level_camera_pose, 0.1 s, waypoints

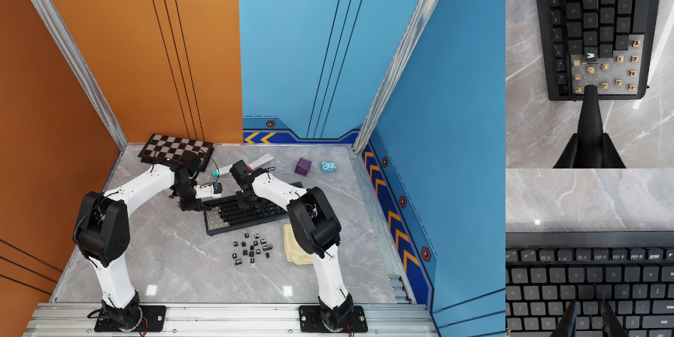R -9 838 510, -5 96 28, 97 -2 23, 25. L -200 795 472, 18 98 5, 23 1 -97, 23. Camera 885, 0 77 64, 100 0 0
R498709378495596528597498523025 L450699368518598505523501403023

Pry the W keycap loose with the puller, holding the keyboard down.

R499714376496597525597498524026 L450699369517598506524501403000
